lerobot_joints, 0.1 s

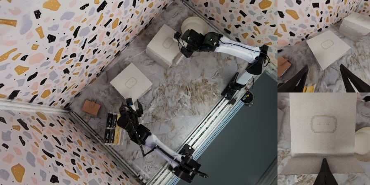R joints 14 107 97 -59 6 10, 421 -223 167, 39 -2 -92, 3 -100 3, 0. L joints 4 101 74 -17 37 29, 467 233 180, 62 -57 -55, -67 -74 1, 79. Camera 367 282 1164, 10 -13 -99, -79 -62 0
{"right_j1.pos": 13.7, "right_j2.pos": 106.6, "right_j3.pos": 96.7, "right_j4.pos": -59.4, "right_j5.pos": 5.8, "right_j6.pos": 10.0, "right_grip.pos": 0, "left_j1.pos": 4.1, "left_j2.pos": 100.9, "left_j3.pos": 74.3, "left_j4.pos": -17.2, "left_j5.pos": 36.8, "left_j6.pos": 29.0, "left_grip.pos": 84}

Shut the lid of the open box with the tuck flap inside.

{"right_j1.pos": 13.3, "right_j2.pos": 107.2, "right_j3.pos": 94.3, "right_j4.pos": -65.1, "right_j5.pos": 5.5, "right_j6.pos": 10.7, "right_grip.pos": 0, "left_j1.pos": 4.1, "left_j2.pos": 100.9, "left_j3.pos": 74.3, "left_j4.pos": -17.2, "left_j5.pos": 36.8, "left_j6.pos": 29.0, "left_grip.pos": 85}
